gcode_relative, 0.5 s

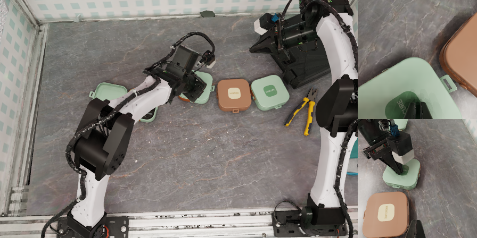R 477 -176 163, 5 82 -57, 100 -6 1, 0. L 432 -15 42, 38 -44 -82, -75 -66 1, 7. Camera -20 47 880, 37 1 -93, -3 -100 -2

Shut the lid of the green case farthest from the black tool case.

T2 G91 G1 X-11.1 Y33.5 Z10.9 A-0.4 B8.0 C13.7 S35.1
